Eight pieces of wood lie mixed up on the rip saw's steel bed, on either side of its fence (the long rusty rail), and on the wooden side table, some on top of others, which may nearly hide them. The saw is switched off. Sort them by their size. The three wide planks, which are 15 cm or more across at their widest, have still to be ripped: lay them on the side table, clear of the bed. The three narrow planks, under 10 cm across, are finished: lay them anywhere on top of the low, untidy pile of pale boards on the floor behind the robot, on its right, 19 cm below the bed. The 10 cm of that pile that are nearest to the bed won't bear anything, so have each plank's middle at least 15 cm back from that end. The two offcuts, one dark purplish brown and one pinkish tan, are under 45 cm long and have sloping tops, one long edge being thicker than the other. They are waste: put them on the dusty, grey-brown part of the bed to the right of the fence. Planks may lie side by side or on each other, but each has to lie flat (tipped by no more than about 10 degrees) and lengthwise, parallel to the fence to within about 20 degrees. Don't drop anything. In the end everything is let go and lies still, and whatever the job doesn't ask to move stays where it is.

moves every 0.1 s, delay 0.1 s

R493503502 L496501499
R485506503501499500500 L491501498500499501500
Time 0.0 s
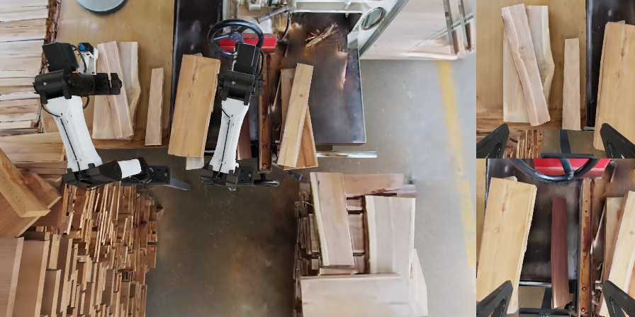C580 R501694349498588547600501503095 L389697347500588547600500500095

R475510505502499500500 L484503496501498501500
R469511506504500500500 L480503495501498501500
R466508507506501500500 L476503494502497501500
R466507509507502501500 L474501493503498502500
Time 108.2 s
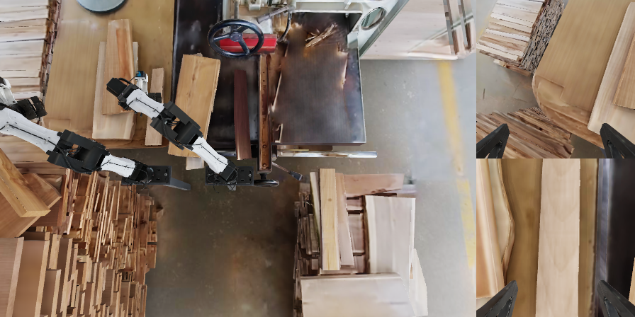C580 R405756361499591542600500502084 L314709330467581548592515536095

R499504500
R499504500
R499504500
R499504500
R499502500
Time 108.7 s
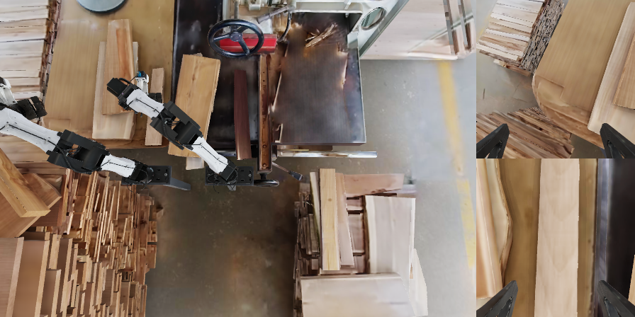C580 R405757361499591542600500502084 L314709330467581548592515536095

hold
hold
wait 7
R498507499501501500500
R498514498501502500500
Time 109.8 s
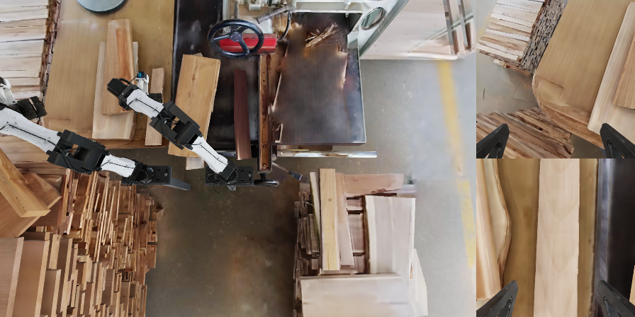C580 R405757361500591542600499502084 L314709330467581548592515536095

R499523498
R502528498
R502526498
R501516499
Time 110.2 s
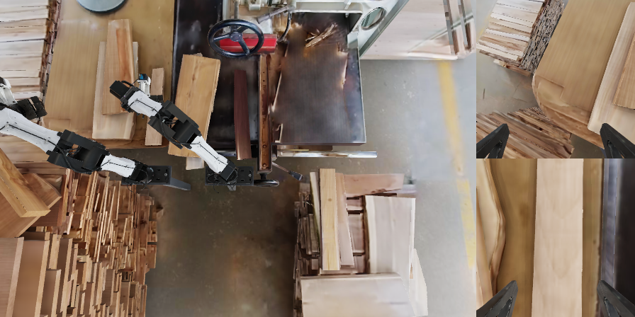C580 R405763361500591541600499502084 L314709330467581548592515536095

R500511500
R499510500
R500512499
R502514499
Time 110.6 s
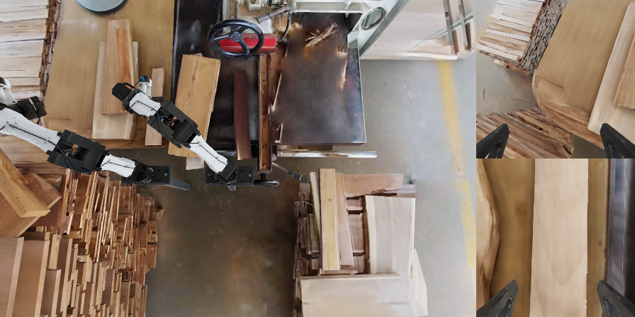C580 R405766361499591542600500502084 L314709330467581548592515536095

R502515498
R502514498
R502512499
R502509498
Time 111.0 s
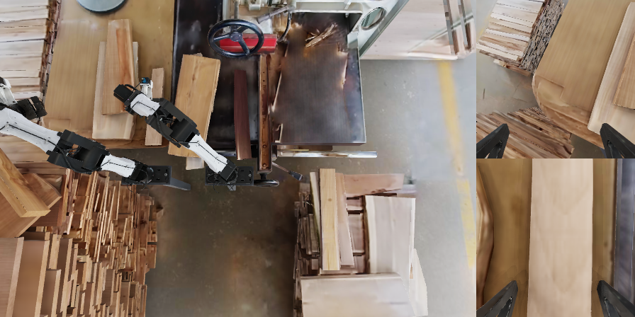C580 R405770361499591542600500502084 L314709330467581548592515536095

R502506498
R502504498
R503504498
R503504498
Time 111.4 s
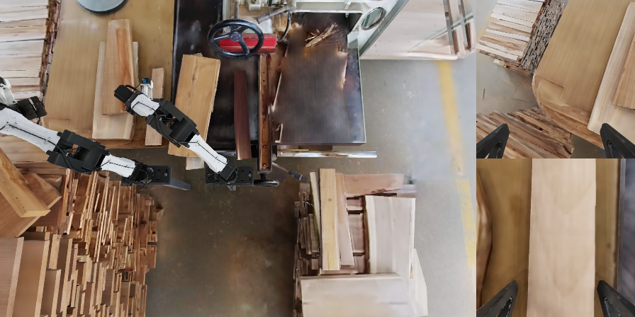C580 R404770361499591542600500501084 L314709330467581548592515536095

R503504498
R501503498500501499460
R500501498500500500460
R499500499500500500460
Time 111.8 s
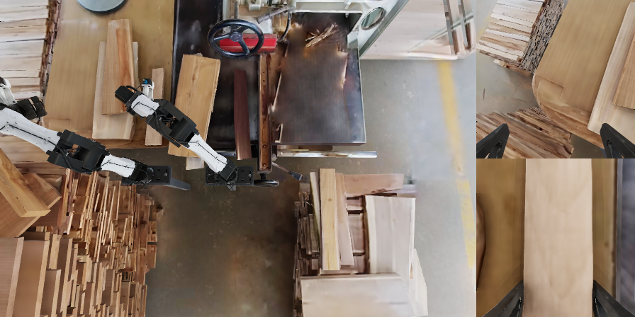C580 R405771361500591542600500500064 L314709330467581548592515536095

R500500499500500500460
R500500499500500500460
R500500499499500500460
hold
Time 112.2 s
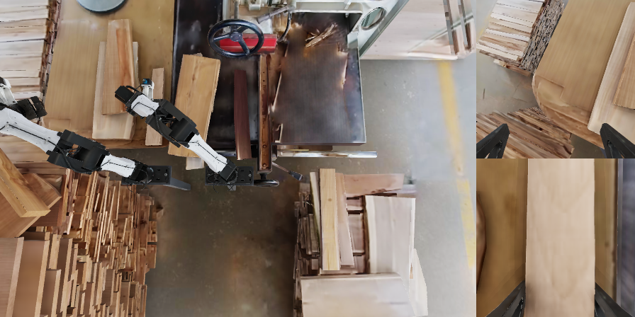C580 R405771361500591542600500500064 L314709330467581548592515536095

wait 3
R500492498
R500483498
R500463498
R499442498
R508427499501499502490
R516416500503498504490
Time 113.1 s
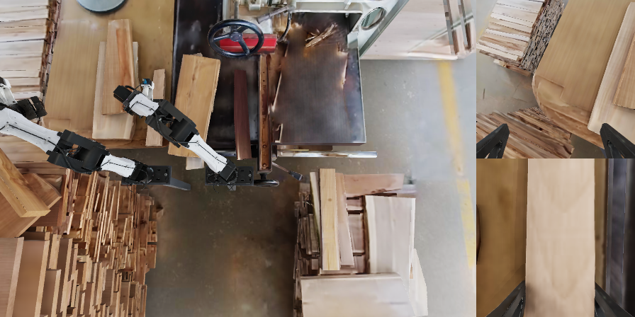C580 R407768359505592539600494500064 L314709330467581548592515536095

R512427502504498506490
R519439502504496506490
R529455503503494505490
R536463502502493503490
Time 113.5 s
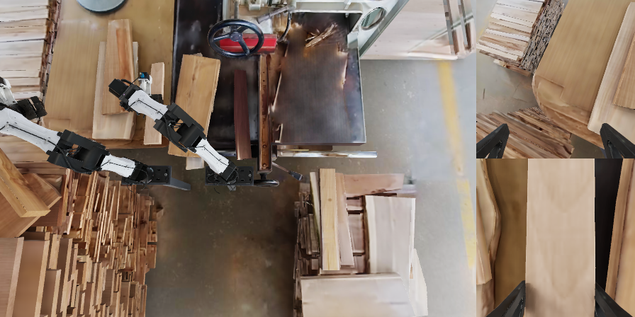C580 R411753357503591540600496501064 L314709330467581548592515536095

R540467502502491504490
R536468503504488506490
R535472502504486507490
R534475504505485507490
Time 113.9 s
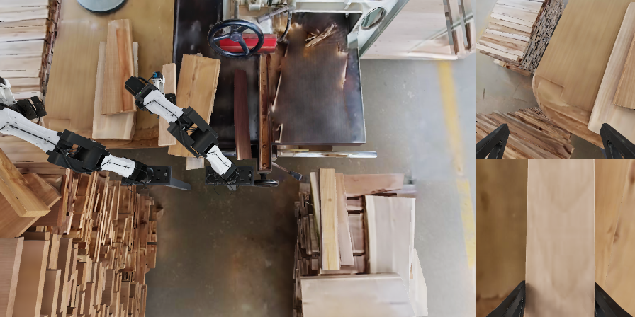C580 R427750355503593537600494506064 L314709330467581548592515536095

R531476506506485508490
R530477507506484508490
R531477506506484508490
R531477507507483508490
